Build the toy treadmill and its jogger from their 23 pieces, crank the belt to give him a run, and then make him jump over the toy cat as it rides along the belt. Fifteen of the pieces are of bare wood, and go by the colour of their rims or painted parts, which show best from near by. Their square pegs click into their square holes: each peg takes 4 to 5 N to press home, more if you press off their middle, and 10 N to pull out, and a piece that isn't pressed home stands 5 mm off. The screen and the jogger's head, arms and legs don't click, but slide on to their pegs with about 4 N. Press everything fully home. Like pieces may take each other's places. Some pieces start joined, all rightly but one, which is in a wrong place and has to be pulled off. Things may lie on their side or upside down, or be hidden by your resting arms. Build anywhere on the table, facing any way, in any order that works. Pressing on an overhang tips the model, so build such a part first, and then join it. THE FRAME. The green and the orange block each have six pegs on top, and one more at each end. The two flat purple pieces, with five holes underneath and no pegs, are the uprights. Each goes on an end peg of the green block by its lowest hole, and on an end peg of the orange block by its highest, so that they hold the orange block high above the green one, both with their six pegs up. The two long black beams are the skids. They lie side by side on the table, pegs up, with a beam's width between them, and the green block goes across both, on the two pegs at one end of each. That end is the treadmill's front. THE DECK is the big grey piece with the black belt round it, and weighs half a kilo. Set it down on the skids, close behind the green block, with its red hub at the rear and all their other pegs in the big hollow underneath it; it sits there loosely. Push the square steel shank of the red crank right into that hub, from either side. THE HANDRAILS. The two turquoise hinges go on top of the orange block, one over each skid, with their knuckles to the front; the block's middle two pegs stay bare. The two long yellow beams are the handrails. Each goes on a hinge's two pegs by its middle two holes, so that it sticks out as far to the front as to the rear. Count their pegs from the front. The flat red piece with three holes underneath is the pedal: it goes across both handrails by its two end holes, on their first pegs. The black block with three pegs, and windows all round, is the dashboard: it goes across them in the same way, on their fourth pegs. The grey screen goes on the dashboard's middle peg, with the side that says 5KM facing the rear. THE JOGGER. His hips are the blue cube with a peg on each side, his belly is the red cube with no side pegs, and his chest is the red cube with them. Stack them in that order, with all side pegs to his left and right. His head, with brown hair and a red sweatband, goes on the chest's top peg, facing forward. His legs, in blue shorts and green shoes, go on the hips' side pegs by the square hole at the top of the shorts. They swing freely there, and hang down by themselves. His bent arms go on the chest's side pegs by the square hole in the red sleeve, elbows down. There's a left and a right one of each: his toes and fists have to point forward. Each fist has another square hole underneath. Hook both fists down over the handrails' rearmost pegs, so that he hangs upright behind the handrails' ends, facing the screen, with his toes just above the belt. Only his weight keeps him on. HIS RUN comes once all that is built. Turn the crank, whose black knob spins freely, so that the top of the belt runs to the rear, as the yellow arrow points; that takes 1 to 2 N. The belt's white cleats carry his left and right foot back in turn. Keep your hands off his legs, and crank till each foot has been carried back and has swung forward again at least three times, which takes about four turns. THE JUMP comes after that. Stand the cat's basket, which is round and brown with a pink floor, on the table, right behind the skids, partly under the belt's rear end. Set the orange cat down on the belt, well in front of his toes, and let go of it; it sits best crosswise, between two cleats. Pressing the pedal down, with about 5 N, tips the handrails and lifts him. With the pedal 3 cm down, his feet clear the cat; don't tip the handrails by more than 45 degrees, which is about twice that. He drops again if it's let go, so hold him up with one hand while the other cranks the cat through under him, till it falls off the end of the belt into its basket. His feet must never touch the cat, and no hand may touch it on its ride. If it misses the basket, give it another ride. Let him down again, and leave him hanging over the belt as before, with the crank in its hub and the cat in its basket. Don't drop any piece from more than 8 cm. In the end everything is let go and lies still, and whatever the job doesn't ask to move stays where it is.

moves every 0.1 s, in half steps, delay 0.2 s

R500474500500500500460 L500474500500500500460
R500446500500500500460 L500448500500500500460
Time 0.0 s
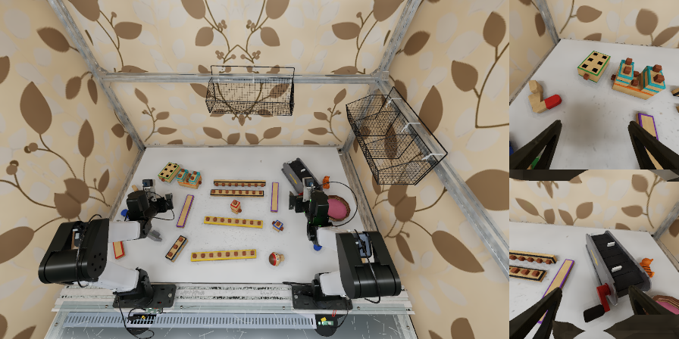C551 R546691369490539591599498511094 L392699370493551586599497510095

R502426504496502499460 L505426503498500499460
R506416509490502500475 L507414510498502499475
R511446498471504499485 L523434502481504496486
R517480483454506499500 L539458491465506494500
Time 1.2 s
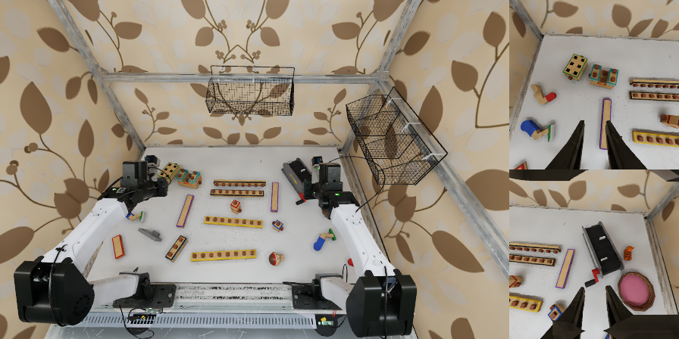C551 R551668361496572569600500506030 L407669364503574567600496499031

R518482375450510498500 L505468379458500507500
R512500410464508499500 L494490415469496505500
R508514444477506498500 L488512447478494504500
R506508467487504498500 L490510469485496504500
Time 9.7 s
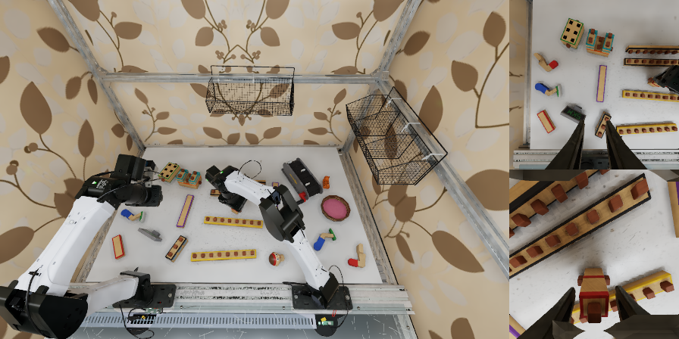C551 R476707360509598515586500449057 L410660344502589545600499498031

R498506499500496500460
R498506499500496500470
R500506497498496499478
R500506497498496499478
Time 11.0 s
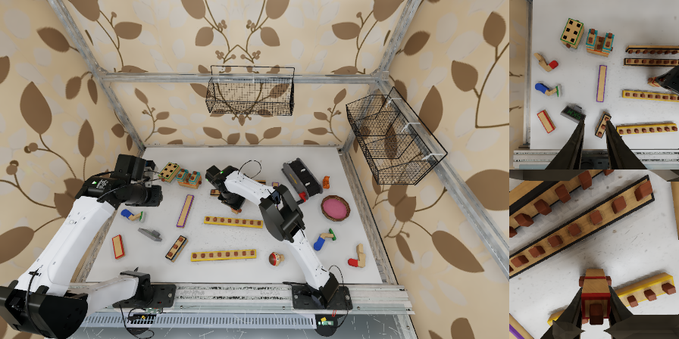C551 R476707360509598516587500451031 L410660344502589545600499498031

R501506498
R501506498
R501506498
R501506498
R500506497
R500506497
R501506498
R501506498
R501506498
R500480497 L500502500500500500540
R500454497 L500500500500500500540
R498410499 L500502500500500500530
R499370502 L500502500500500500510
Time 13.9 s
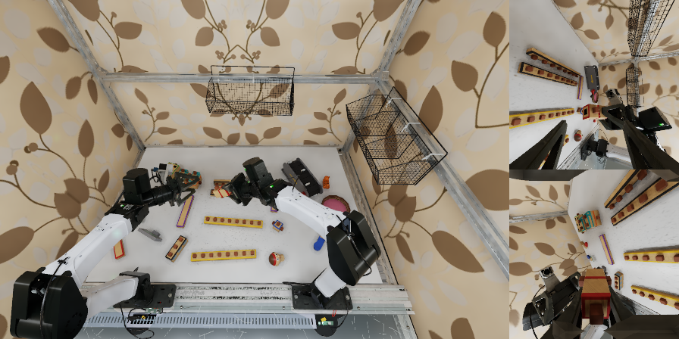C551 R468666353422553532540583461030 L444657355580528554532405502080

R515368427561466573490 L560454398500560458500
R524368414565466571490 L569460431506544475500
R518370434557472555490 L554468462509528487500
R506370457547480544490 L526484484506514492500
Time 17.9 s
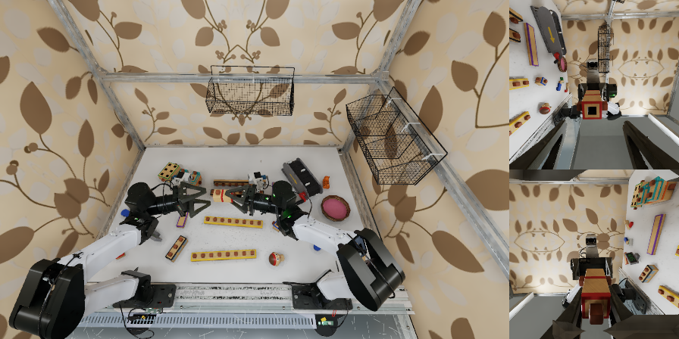C551 R472649339403500523500600499031 L458649338598499520499400498080

R498496503
R500502503498500499490
R500508503
R500510503497502498490
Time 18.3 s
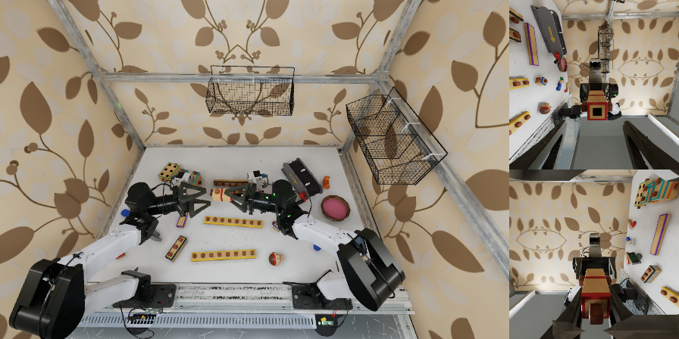C551 R472648339402500522500600500031 L458649338598499520500400499080

R500508503
R500510503
R500510503
R500510503
R502508501
R502508501
R502508501
R502510501
R502508501
R502508501
R500508500
R502508501
R502508501
R500508500
R500508500
R502508501
R502508501
R500508500
R500508500
R500508500
R502508501
R502508501
R500508500
R500508500
R502508501
R502508501 L515496503500496500500
R500508500 L529492508499494502500
R500506500 L530492509499494502500
R500506500 L528488515502492501500
R500506500 L523484519506492499500
R500506500 L523484519506494499500
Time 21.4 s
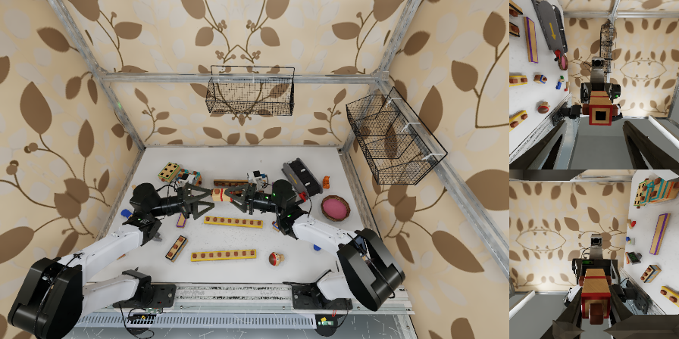C551 R472648339402500522500600500031 L462650337598501520500400502080

R502506501 L520486520506496499500
R502506501 L520482520508496499500
R502504501 L520478517508496499500
R500504500 L521478515510498497500
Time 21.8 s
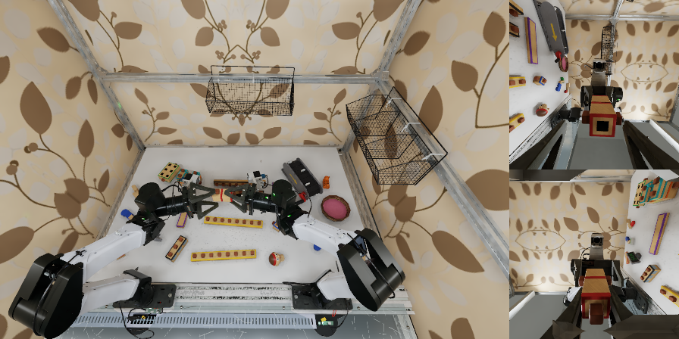C551 R472649339402500522500600499031 L465651338598502522501400503080

R500504500 L515478513510498497500
L510478514510498497500
R502504501 L506476512510498497500
R502504501 L505474511511498498460
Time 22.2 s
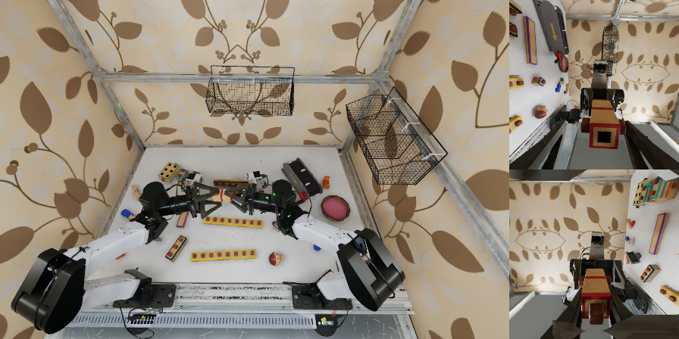C551 R472649339402500522500600499031 L467651339597502522502400504080

L506476509511500498460
L504482508508500499469
R500496500 L505486506507500497477
R500494500 L505486506507500497477
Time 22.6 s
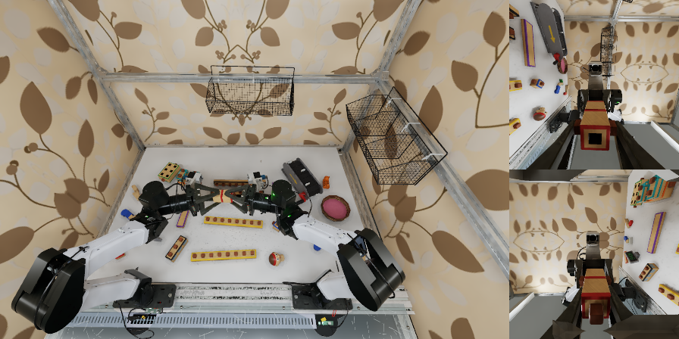C551 R472650339402502522501600498031 L467650339597501523501400502053

R500496500 L505486506507500497477
R500496500 L505486506507500497490
R500496500 L505486506507500497490
R500494500 L504486505506500499490
R500494500 L502486504
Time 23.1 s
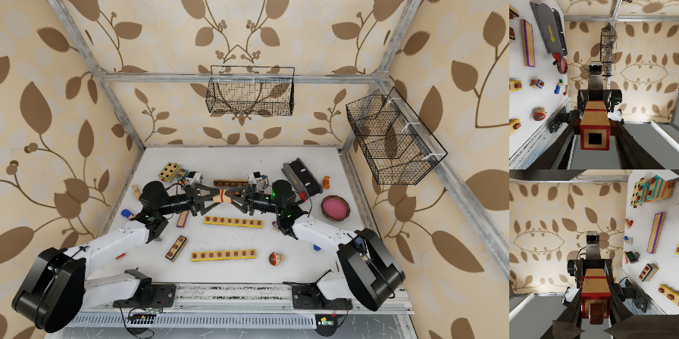C551 R472650339402502522501600498031 L467650339597501523501400501053

R500496500 L502486504
L500488503
L500488503
L502488501
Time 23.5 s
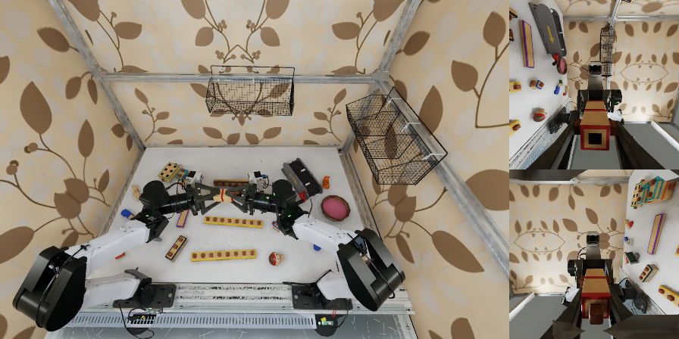C551 R472650339403501522501600498031 L468650340597501523501400501053

L502490501
L500490503
L502490501
L500490503
L502490501
L502490501
L502490501
L502490501
L500490503
L502490501
L502492501
L502492501
L502492501
L502492501
L502492501
L502492501
L500492503
L502494501
L500494500
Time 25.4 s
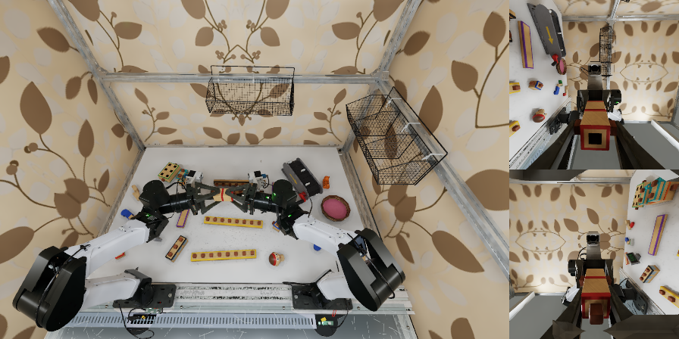C551 R472649339403500523500600499031 L468649340597501523501400500053

R498504499 L500496500
L500494500
R504504505498504499490 L495494507501496498490
R509504511498506499490 L490496515503492500490
R514504518500510500490 L483496520503488500490
R518504523500512500490 L480496525503484500490
R520504524500514500490 L477496528503482500490
R522504528498516499490 L474496533503480500490
R525504530498516499490 L472496536503478500490
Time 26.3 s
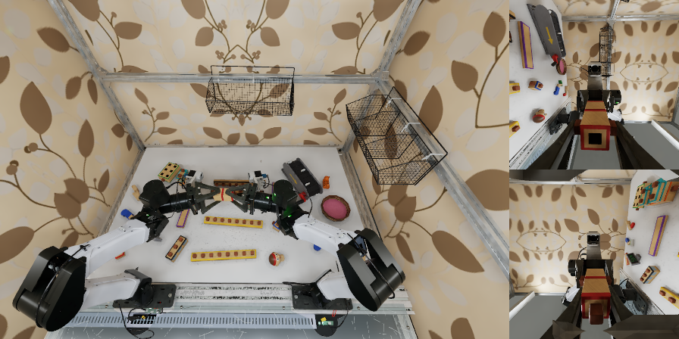C551 R473649339403500523500600500031 L468649340597501523501400500053

R528504533498518499490 L468496538503476500490
R531504536498520499490 L464496543503472500490
R534502539498522499490 L462496547503472500490
R532502538498520499490 L461496544503472500490
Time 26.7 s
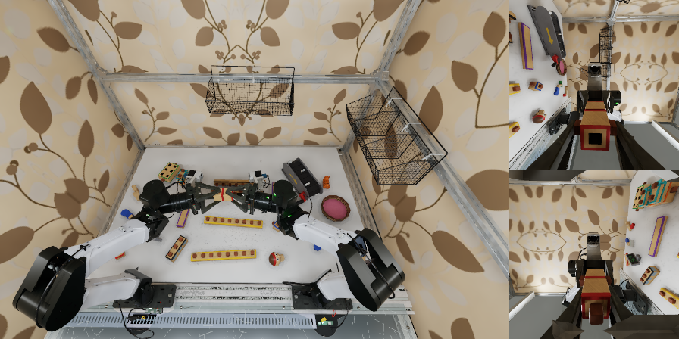C551 R473649340403500524500600500031 L468649340597501524501400500053

R523502523498514499490 L471496531503480500490
R507502507 L486496510503492500490
R503504502 L490496503
R503502502 L492496501
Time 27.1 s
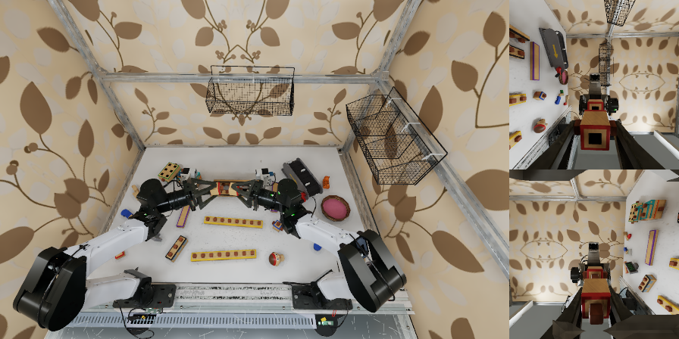C551 R477649345406500533500600500031 L464649346594501534501400500053

R503502500 L492496501
L490496500
L490496500
L491496499
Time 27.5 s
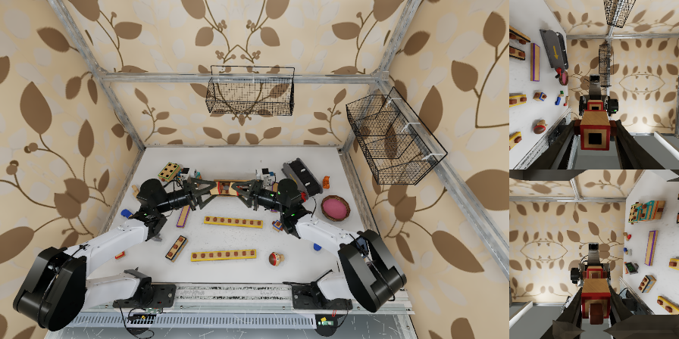C551 R477649345406500534500600500031 L464649346594501535501400500053

L491496499
L491496499
R502504501 L490496500
R500504500 L490496500
L493496500
L494496498
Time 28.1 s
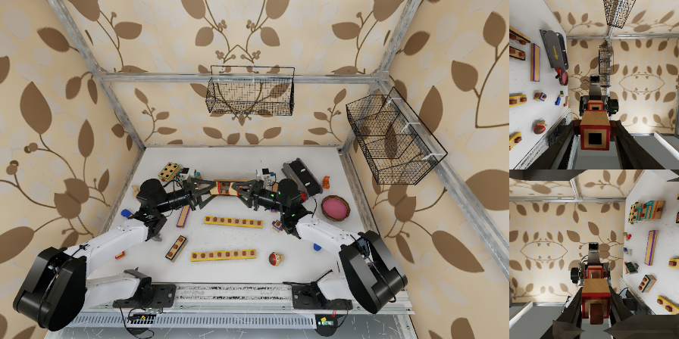C551 R477649345406500534500600500031 L464649347593501536501400500053

L494496498
L494496498
L494496498
L494496498
L494498498
L497500498
hold
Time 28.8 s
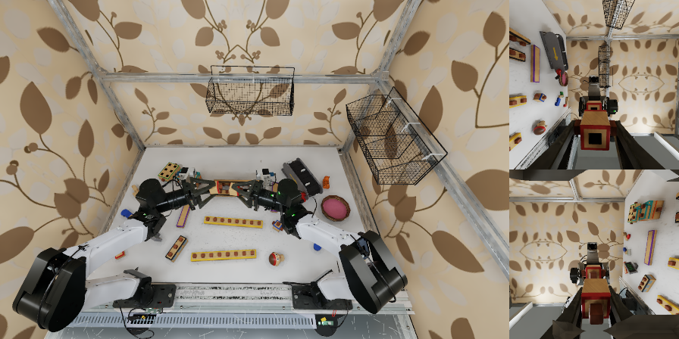C551 R477649345406500534500600499031 L463648347593500536501400499053

L500504497
L500504497
L500504497
R502522518491508491490 L500504497
R502542536483514483490 L500504497
R507572552470524466490 L500504497
R512592565463532456490 L500504497
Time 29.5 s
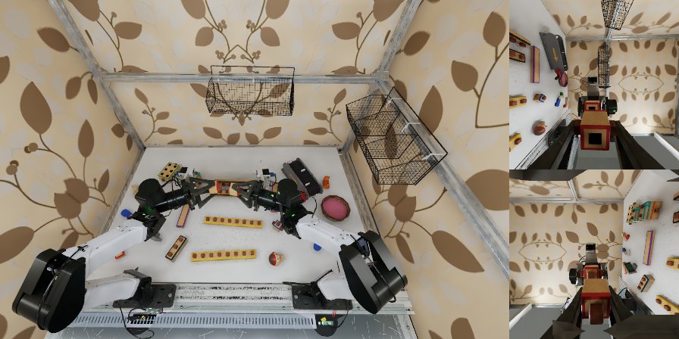C551 R478652346407504536503600496031 L463648347593500536501400499053

R524612563458536445490 L500504497
R538632554454536438490 L500504497
R553640533451534431490
R566638518452532426490
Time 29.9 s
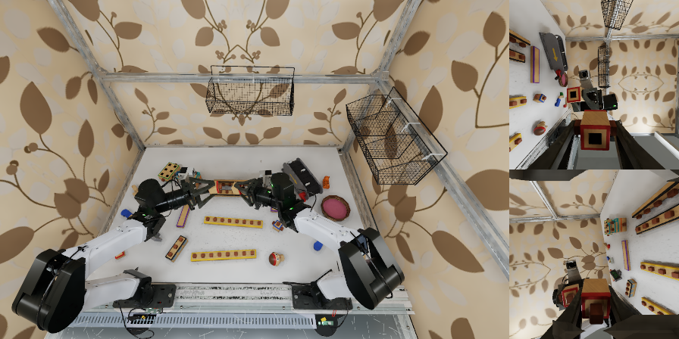C551 R480664355417531547523595477031 L463648347593500536501400498053

R578626497452526422490
R589618485454522420490 L500504500
R600604466453516418490
R608596452454514416490
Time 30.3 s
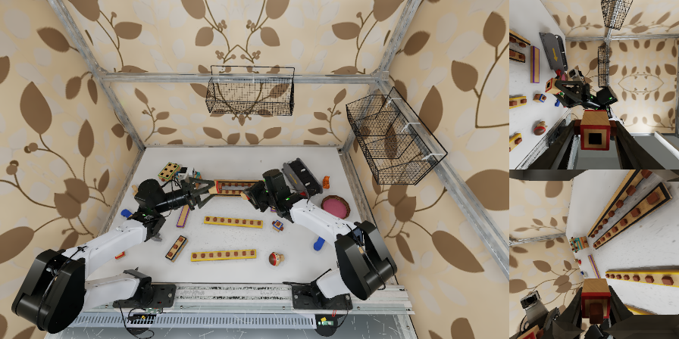C551 R490680357441566547548575454031 L463648347593500536501400498053

R618578437453508415490
R624564429453504415490
R627544421451498414490
R631532416451494414490
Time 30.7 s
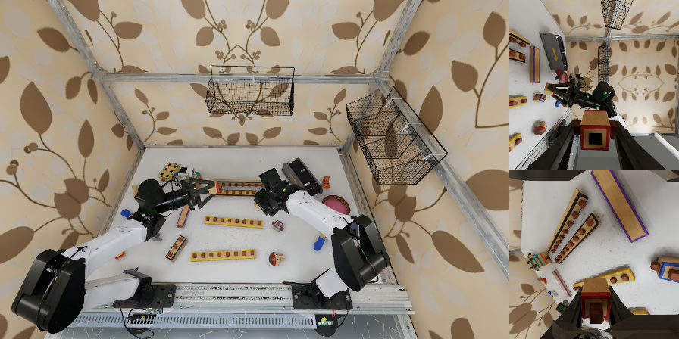C551 R505691351474590534568542440031 L463648347593500536501400498053

R603544431462494433490
R575560446470496452490
R546552464480498469490
R529538476485500480490
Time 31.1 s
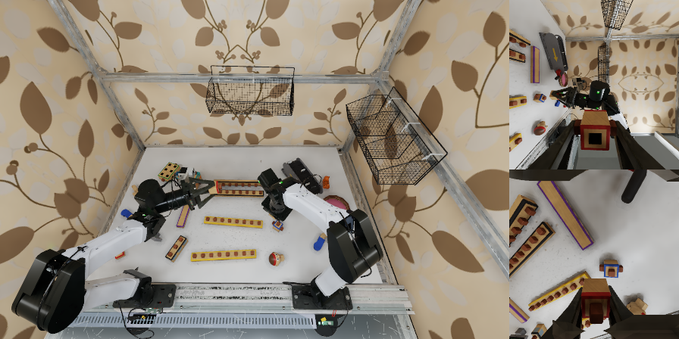C551 R518695343502598519577510437031 L463648347593500536501400498053

R518518486492500487490
R513512489493500490490
R511512488494500491490
R511512488493500493490
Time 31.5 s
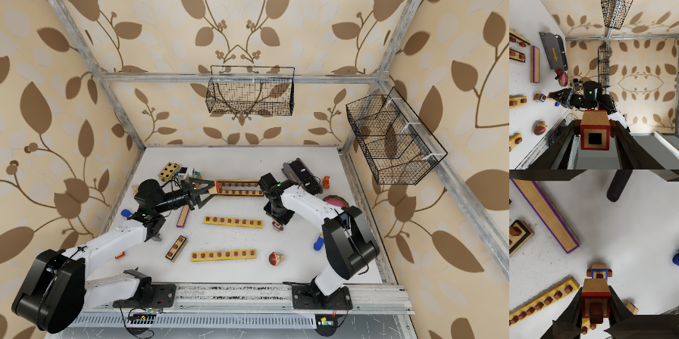C551 R521699341507599516578504438031 L463648346593500536501400498053

R511512488493502493490
R511510488493502493490
R511510488493502493490
R511510488493502493490
R511510488493502493490
R511510488493502493490
R509510487493502493490
R508508489493502493490
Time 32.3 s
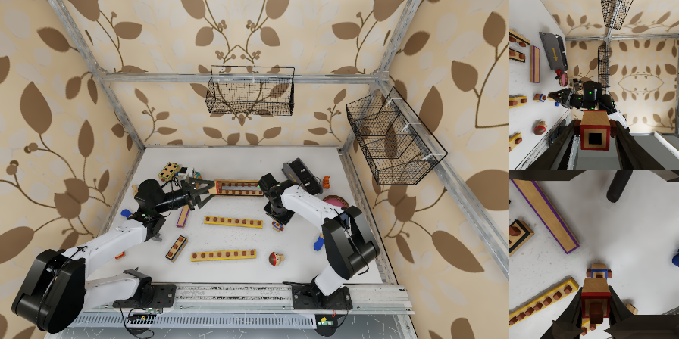C551 R521699341508598516578504438031 L463648346593500536501400498053

R506506492495502494490
R503504492
R501502496
R501500496
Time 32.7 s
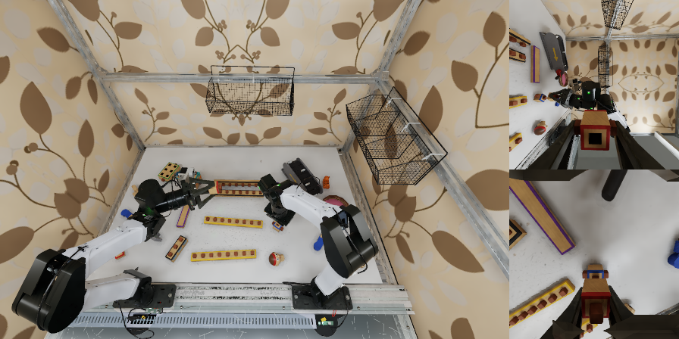C551 R522700340510599513578500438031 L463648347593500536501400498053

R501500496
R498500496
R498500496
hold
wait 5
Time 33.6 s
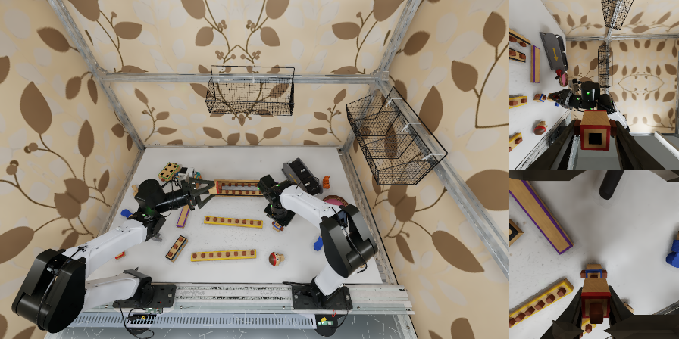C551 R522700340511599512578499438031 L463648347593500536501400498053

R498498503
R498498503
R498498503
hold
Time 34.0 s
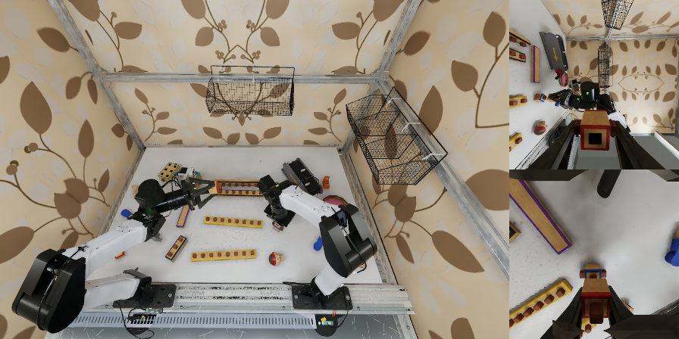C551 R522700339512599512578498437031 L463648347593500536501400498053

R498498503
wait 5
R499506502
R497512500502498501490
R496518499
R497522498500496500490
R500526493
R503522492
R504516491
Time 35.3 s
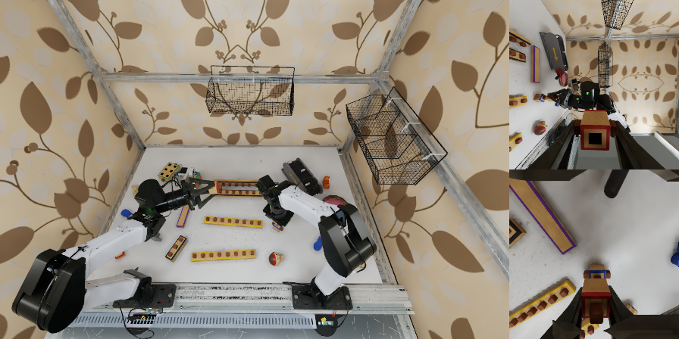C551 R521701340511598514578500438031 L463648347593500536501400498053

R505512493
R506512492
R507512490
R507512490
